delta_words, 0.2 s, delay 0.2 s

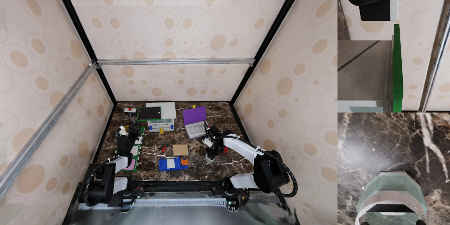R 291 831 324, -2 100 -3, 89 3 45, 41. L -204 695 478, 23 0 97, -1 -100 0, 46. Camera 887, 0 76 64, 100 0 0

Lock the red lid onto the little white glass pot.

R right 10 up 28 away 6 cw 10 close 1 L right 0 tipaway 0 close 1
